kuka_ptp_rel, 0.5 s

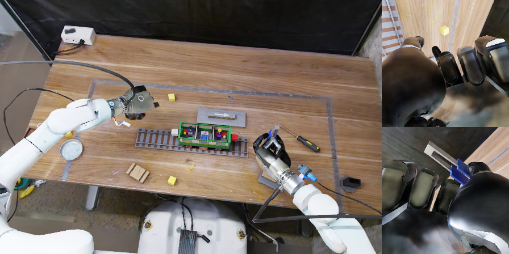R joints -110 -62 29 -142 -135 10 -9, 458 -225 230, 90 -17 -41, -18 -98 1, 19, tips 37 -142 241, 38 -170 241, 32 -137 144, 51 -142 133, 63 -144 118. L joints 23 75 45 -111 47 -25 -14, 552 209 159, 31 8 -95, 75 -64 19, 20, tips -40 150 233, -40 178 233, -17 148 143, 1 156 132, 19 161 122. Camera 32 1 1135, 43 4 -90, 9 -100 0

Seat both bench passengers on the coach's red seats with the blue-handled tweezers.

R: PTP_REL {A1 -11.98, A2 14.86, A3 12.69, A4 9.44, A5 -2.19, A6 -13.39, A7 -19.16}
R: GRIP(21.4)
L: GRIP(22.0)
